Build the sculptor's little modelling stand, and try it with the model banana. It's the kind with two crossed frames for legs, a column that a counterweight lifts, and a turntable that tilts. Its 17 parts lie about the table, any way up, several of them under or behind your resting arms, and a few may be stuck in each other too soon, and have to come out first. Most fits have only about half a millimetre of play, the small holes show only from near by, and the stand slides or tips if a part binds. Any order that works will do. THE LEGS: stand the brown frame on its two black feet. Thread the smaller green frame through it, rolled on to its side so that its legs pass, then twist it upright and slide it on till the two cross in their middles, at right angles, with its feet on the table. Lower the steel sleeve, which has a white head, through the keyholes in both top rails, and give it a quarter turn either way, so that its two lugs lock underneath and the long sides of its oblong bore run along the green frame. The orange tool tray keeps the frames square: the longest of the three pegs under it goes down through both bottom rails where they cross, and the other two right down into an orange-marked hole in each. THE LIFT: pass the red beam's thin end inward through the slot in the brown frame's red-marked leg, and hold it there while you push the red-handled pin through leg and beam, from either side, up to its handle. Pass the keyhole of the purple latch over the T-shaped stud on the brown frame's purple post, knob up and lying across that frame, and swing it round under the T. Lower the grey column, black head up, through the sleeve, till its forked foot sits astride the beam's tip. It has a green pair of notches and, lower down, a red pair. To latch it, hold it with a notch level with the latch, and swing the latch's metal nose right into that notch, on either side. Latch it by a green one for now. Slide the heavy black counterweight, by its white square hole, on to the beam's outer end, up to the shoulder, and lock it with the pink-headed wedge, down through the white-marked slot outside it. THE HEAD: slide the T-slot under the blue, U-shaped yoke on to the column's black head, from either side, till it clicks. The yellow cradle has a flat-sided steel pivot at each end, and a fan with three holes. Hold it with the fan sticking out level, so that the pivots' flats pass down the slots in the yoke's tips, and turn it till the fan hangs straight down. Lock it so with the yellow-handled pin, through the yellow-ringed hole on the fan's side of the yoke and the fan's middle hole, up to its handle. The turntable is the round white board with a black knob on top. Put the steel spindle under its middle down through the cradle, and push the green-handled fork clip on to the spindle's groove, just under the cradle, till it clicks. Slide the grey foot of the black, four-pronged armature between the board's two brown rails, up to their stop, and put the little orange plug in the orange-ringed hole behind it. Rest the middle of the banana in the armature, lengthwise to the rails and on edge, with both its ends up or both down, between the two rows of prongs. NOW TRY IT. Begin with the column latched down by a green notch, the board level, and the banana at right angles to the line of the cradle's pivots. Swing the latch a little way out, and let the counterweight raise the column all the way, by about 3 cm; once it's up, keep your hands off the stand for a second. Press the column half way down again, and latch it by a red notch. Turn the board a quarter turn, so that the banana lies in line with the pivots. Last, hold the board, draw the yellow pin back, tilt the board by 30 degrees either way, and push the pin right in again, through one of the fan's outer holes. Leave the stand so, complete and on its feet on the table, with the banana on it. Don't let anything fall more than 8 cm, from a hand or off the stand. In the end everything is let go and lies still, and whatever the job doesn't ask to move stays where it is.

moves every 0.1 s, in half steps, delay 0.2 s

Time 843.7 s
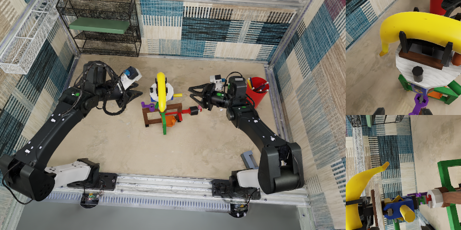C560 R522676378413522543519598489034 L472666372571552546546515413032

R485496491517494517500 L515498483476540520500
R483496489515494515500 L515500481475538516500
R487484491515494511500 L508504473479530512500
R483480489515492511500 L506504471481526508500
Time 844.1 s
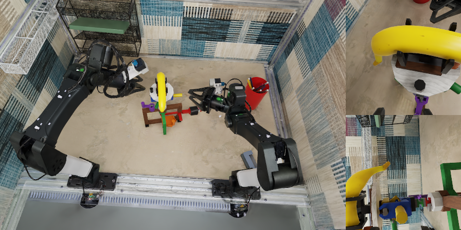C560 R522679378412514545512599493034 L476663376571564530529512405032

R483484487513492511500 L504502470480526506500
R481494483511490509500 L506496477482524503500
R482498481509490509500 L504498480484518503500
R483492483511490509500 L502500474486512501500
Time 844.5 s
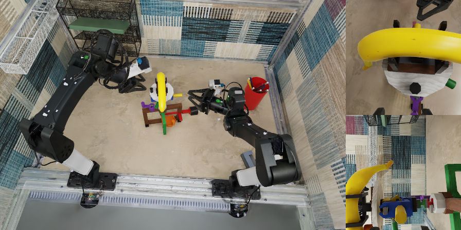C560 R521680377411508545507600497034 L477663376571569517516508402032

R480492481511490509500 L500498472488508499500
R483488485511492507500 L500494476490506499500
R485486487508494505500 L500492480492504499500
R489482491508494503500 L501492482492504497500
